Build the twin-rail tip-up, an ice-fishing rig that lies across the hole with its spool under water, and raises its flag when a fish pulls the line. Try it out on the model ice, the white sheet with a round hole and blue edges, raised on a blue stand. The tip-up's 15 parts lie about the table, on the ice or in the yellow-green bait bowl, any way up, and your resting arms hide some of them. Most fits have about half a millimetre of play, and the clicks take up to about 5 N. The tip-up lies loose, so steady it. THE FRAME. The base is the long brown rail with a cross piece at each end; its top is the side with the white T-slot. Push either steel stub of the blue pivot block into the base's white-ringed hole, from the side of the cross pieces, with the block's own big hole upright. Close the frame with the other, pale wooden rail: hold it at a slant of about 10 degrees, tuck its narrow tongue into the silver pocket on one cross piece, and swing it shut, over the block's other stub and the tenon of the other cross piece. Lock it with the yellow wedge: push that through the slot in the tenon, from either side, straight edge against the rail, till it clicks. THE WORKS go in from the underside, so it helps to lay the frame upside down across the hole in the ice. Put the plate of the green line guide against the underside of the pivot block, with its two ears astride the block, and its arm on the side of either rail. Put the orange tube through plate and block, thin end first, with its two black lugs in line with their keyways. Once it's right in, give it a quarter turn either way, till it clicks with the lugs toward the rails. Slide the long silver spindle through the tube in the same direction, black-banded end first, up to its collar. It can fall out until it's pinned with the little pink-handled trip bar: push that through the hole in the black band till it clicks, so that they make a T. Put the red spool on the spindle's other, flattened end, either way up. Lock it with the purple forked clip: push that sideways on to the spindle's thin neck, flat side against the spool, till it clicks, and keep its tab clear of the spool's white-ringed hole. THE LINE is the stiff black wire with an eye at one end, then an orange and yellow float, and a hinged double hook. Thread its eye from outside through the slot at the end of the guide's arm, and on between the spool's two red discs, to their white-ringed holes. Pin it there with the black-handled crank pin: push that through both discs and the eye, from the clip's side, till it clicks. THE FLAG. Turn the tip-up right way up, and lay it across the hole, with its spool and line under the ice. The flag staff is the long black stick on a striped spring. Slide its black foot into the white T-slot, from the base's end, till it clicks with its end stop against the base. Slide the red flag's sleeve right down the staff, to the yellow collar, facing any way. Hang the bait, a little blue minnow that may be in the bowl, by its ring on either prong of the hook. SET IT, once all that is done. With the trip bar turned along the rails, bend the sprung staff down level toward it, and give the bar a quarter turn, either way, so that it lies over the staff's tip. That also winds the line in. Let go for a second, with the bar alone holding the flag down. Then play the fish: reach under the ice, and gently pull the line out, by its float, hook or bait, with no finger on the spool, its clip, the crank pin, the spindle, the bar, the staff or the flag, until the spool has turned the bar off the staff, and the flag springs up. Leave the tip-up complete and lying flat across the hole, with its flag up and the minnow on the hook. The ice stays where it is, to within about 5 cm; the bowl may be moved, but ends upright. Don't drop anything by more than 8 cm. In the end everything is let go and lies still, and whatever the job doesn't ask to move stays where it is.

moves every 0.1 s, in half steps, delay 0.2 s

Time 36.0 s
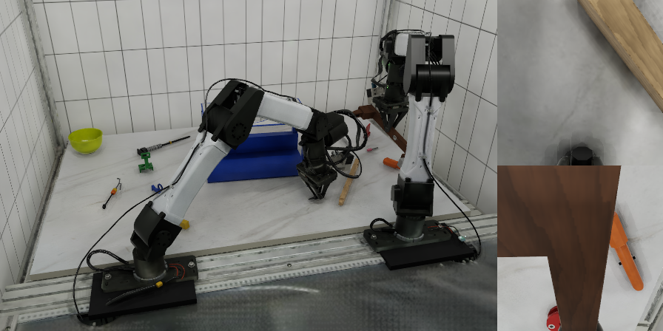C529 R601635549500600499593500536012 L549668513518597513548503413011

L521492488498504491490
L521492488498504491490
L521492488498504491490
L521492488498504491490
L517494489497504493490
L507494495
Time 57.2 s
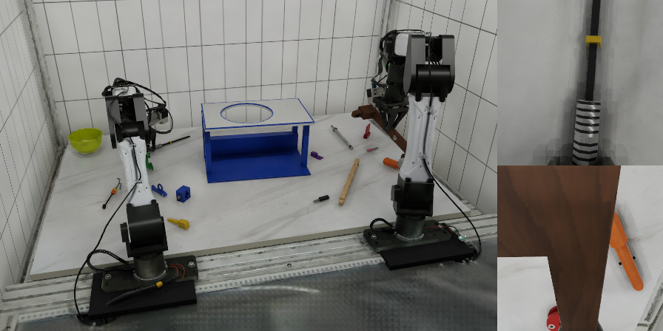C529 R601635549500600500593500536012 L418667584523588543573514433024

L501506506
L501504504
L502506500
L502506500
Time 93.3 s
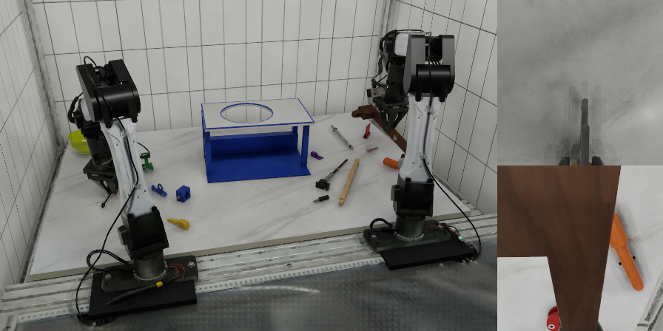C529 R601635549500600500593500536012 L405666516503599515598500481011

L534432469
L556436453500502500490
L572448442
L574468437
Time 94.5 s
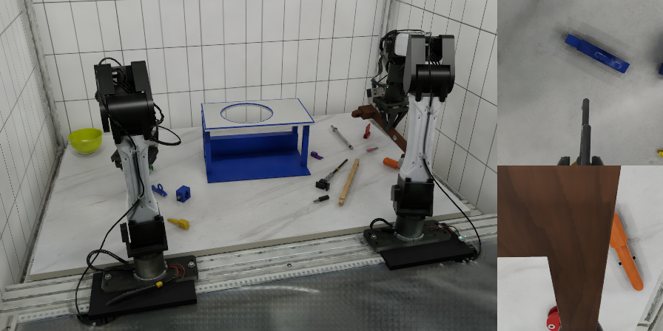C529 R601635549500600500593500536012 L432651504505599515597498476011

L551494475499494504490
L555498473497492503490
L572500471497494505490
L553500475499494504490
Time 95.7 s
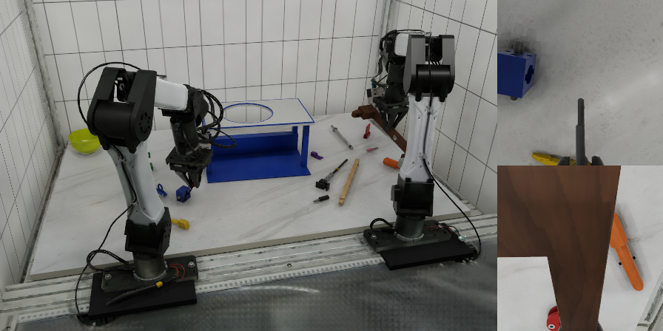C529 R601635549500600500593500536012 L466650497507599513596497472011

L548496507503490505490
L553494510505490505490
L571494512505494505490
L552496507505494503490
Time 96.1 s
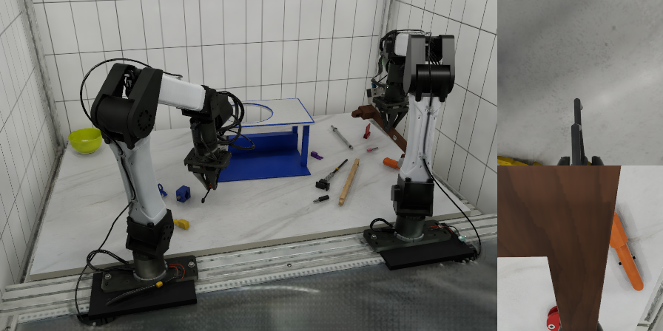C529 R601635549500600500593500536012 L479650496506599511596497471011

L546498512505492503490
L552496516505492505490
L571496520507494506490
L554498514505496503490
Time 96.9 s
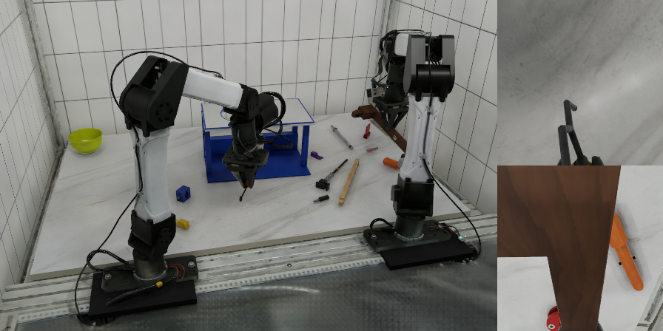C529 R601635549500600500593500536012 L502650498507599511596497471011

L547506517505496505490
L550508524505494505490
L567510531507496506490
L549510521505498505490
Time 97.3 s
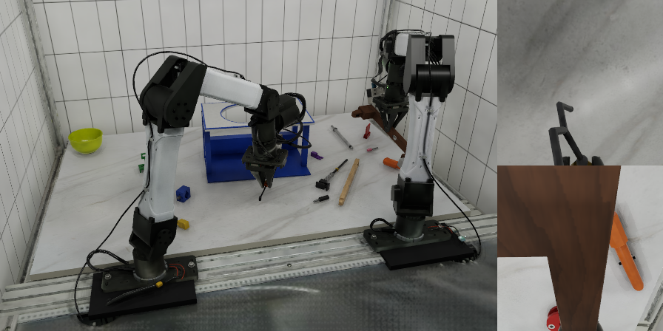C529 R601635549500600500593500536012 L513651501507599511595497470011

L544512524505498505490
L544514532505496505490
L547516537505496505490
L541522538505498507490
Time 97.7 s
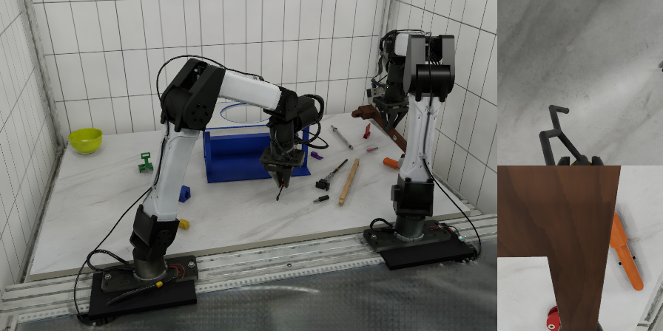C529 R601635549500600500593500536012 L524653504507599511595496470011

L535524535505500507490
L519516527505500507490
L511522523505498507490
L506526518505498507490
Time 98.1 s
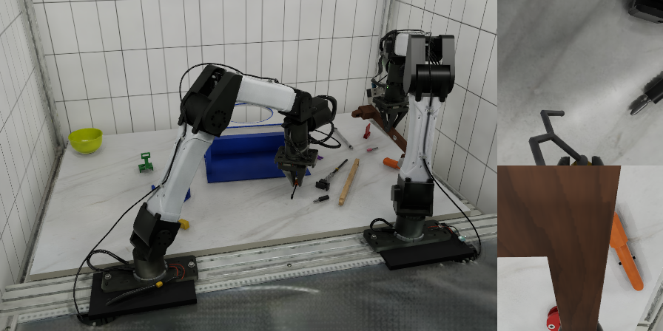C529 R601635549500600500593500536012 L534656510509599512595495470011

L510528521505498507490
L506524518505500507490
L501522515506500508490
L495518511507500506490
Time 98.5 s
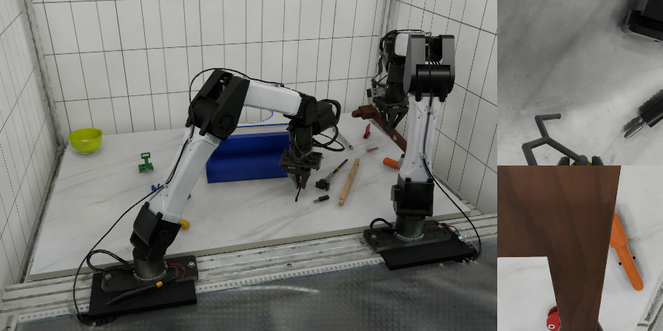C529 R601635549500600500593500536012 L536660511507599511595496470011

L496520509507500506490
L494524509505500505490
L492530506505500507490
L490534506505500507490
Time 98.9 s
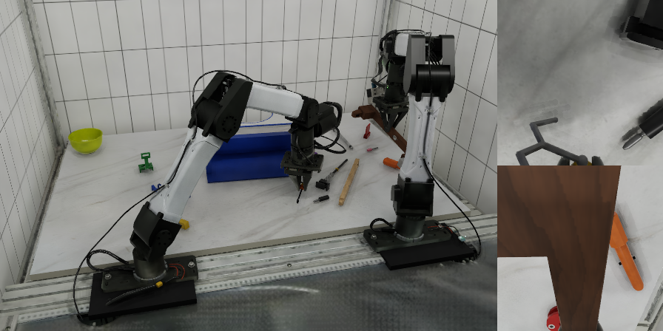C529 R601635549500600500593500536012 L536661512508599512595496470011

L489534504505500507490
L487528503505500507490
L489522504505500507490
L489516504505500507490
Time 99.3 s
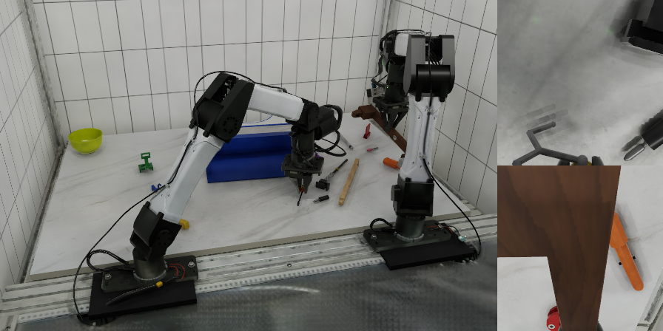C529 R601635549500600500593500536012 L536664512508599512595496470011

L489516504505500507490
L487516503505500507490
L487516503505500507490
L487516503505500507490
L487516503504500509490
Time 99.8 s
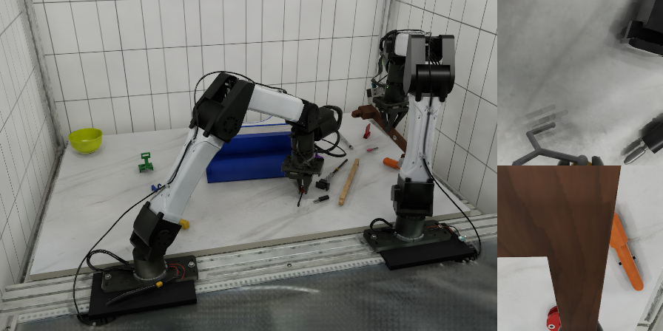C529 R601635549500600500593500536012 L537664512508599512595496470011

L487516503504500509490
L487516503504500509490
L487514503505500507490
L487514503505500507490
L487512501503500507490
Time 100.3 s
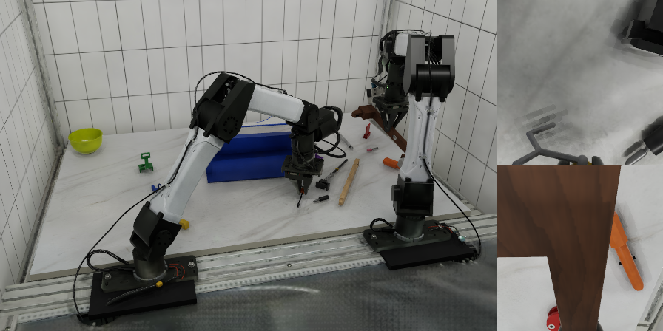C529 R601635549500600500593500536012 L537664512507599512595497470011

L489510502503500507490
L491510502
L489510502
L491510502
L492508500
L492508500
L492508500
L491508502
L491508502
L491508502
L491508502
L491508502
L491508502
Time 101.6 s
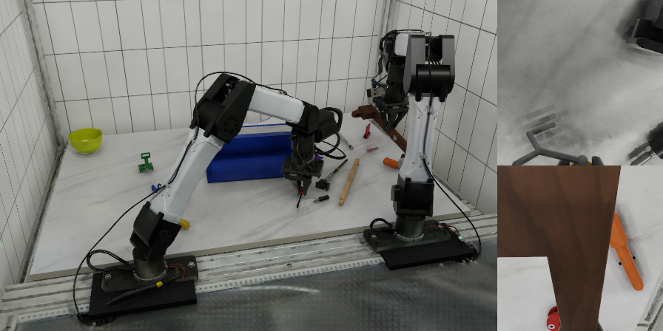C529 R601635549500600500593500536012 L536665512506599513595498470011

L492506500502500502514
L494504499500500502514
L496504499500500500512
hold
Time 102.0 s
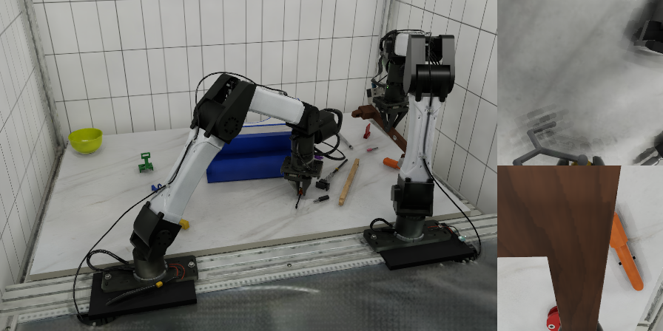C529 R601635549500600500593500536012 L535666513505599514595500470023

hold
hold
hold
hold
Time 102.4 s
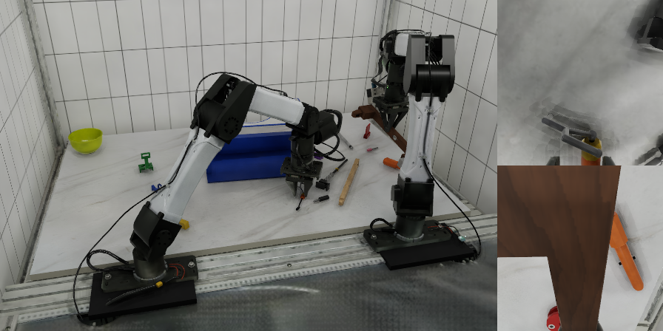C529 R601635549500600500593500536012 L535666513505599514595500470024

L498480498
L499462496
L497446493
L499430494
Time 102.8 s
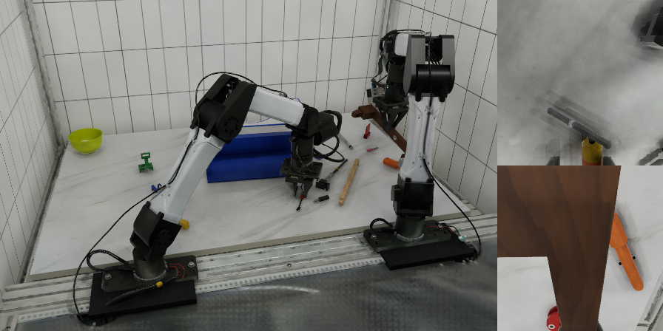C529 R601635549500600500593500536012 L535667512504599513595500470024

L503416495
L503404495505500495500
L503416495505500495500
L501434496503500495500
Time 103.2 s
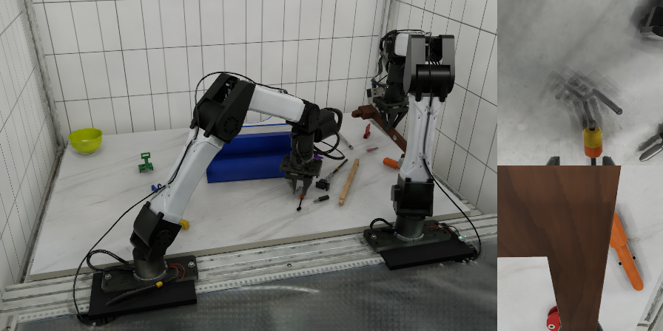C529 R601635549500600500593500536012 L535662512503599512595501470024

L499454496
L498462498
L502462500503498495500
L504462501503498495500
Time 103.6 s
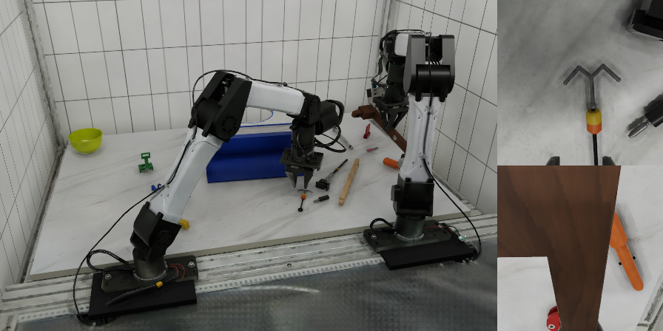C529 R601635549500600500593500536012 L534659511503599512595501470024

L504462501503498495500
L504462501503498495500
L506460501505498495500
L505460503506498493500
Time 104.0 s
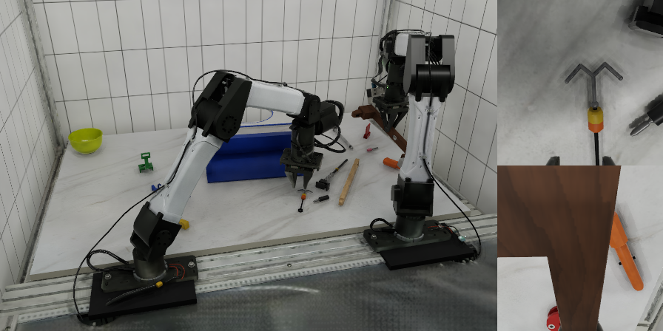C529 R601635549500600500593500536012 L534659511502599512595501470024

L505462503506498493500
L505462503506500493500
L505462503506500493500
L505462503506500493500
L505462503506500493500
L505462503506500493500
L505464503503500495500
L506474501
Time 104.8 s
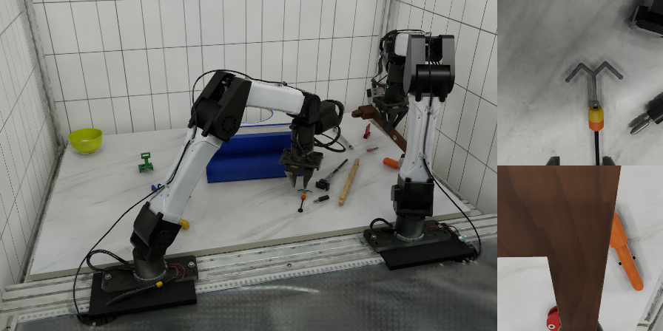C529 R601635549500600500593500536012 L534658511503599512595501470024

L504488501
hold
hold
hold
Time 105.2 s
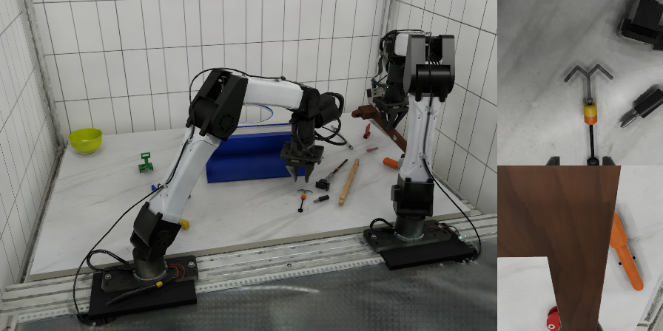C529 R601635549500600500593500536012 L535654512505599514595500470024

hold
hold
hold
hold
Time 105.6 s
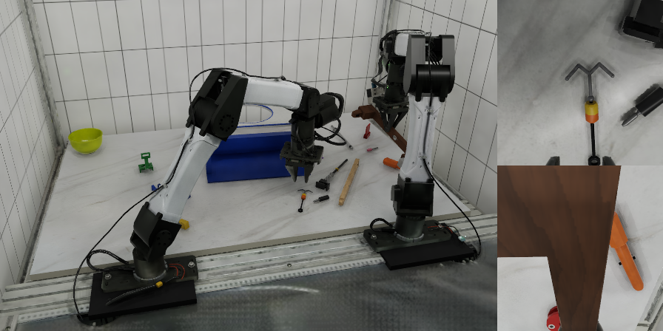C529 R601635549500600500593500536012 L535654511505599514595500470024

hold
hold
L495482495500494498500
L490462492498488498500
L483434486498482498500
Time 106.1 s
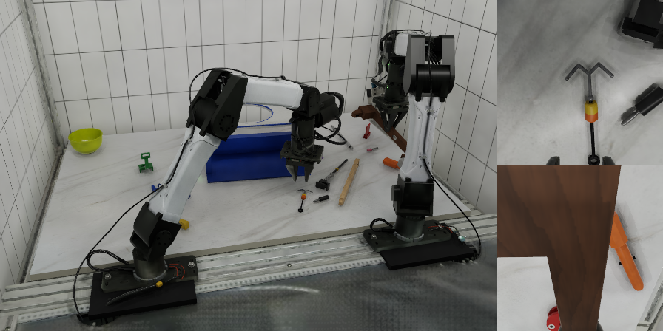C529 R601635549500600500593500536012 L535653511505599514595500470024

L477410485499478496500
L451400479495472495506
L428404474493466496506
L410430472488464499506
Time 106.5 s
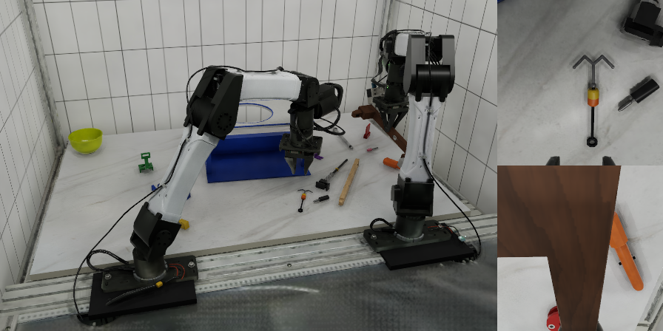C529 R601635549500600500593500536012 L533643510506599515598498478026

L398456479485462501500
L398484479483464504500
L399502475481466504500
L406508473481468502500
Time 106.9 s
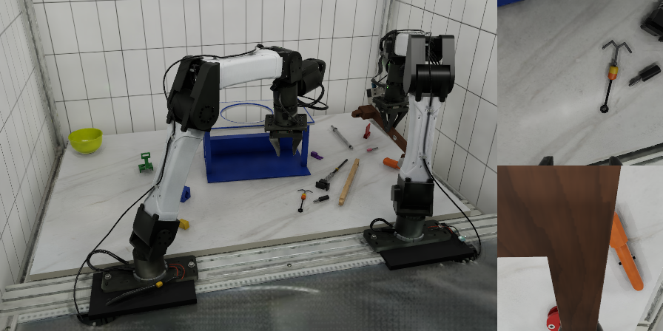C529 R601635549500600500593500536012 L522631508506599513600495493032

L408506471484470500500
L411506468486470499507
L412508464486470499507
L416512463486472499500
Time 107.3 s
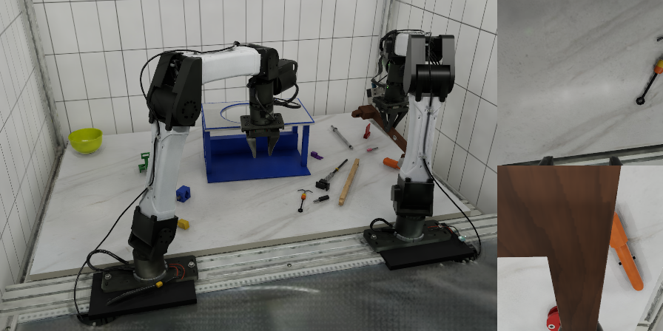C529 R601635549500600500593500536012 L505631504503600506599496512035

L419516461486470499500
L420522455484470498500
L424526454484470496500
L426530455486468497505
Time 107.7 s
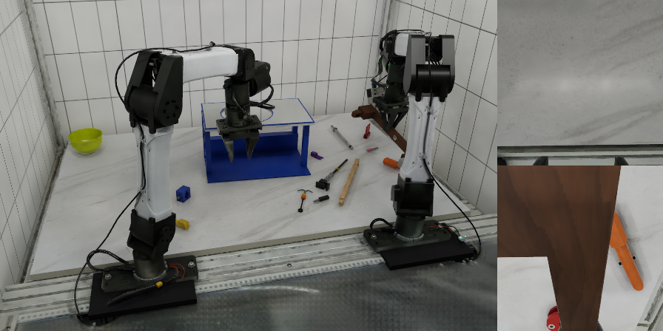C529 R601635549500600500593500536012 L493631499503600501597496525038

L430536458486466497505
L439536462489468495500
L440544466491466496500
L440552468491464496500
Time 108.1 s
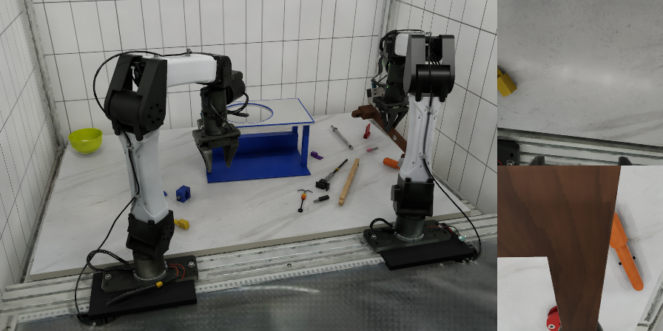C529 R601635549500600500593500536012 L478635491504600495590498543043

L449548472493468496500
L452552477493468496500
L457552480495468497500
L461550481495472497500
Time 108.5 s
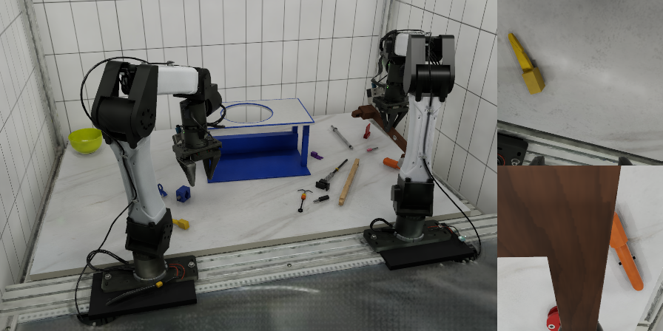C529 R601635549500600500593500536012 L469642487506599492582499558043

L467546482495474497500
L474540486497478497500
L479536485497480497500
L483532486497484497500
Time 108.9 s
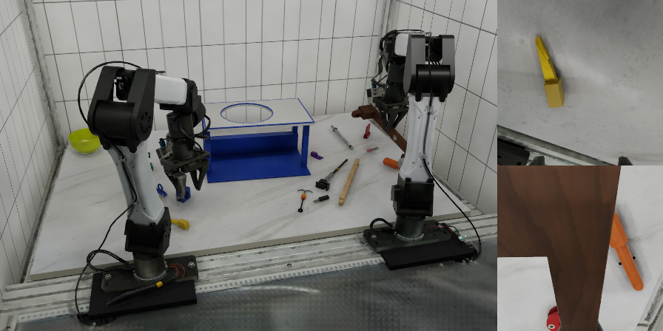C529 R601635549500600500593500536012 L463648484508599491573500569043

L488522489497488497500
L490520488497490497500
L491520486497490497500
L488524481496490499500
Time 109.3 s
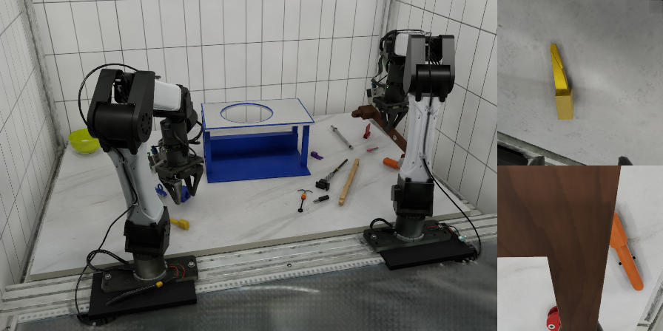C529 R601635549500600500593500536012 L460650483509599491569500573043

L488524481494490499500
L487524483494490499500
L491522486494490499500
L495518487496492499500
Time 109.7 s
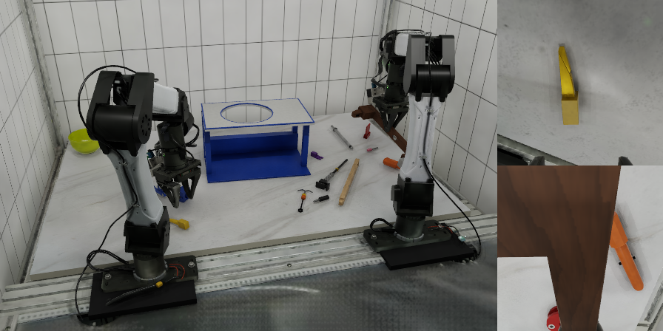C529 R601635549500600500593500536012 L459652482510599491566500575043

L497514487496494499500
L496512489
L496512489
L499512487494496499500
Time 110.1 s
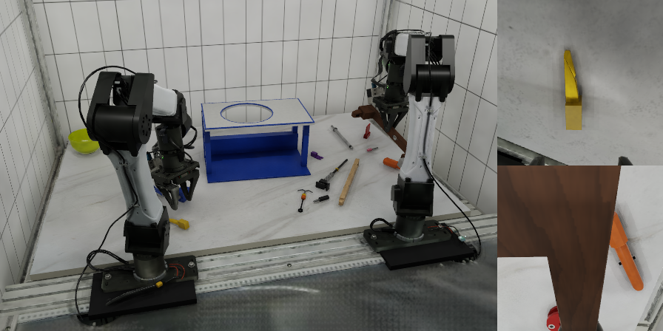C529 R601635549500600500593500536012 L458653482510599492565500576043

L499512487494496499500
L499512487494498499500
L499512487
L497512487
L497512487494498499500
L499512487
L499512487
L499512487
L499512487
L499512487
L498510489
L497508493
L499504496
L498504498
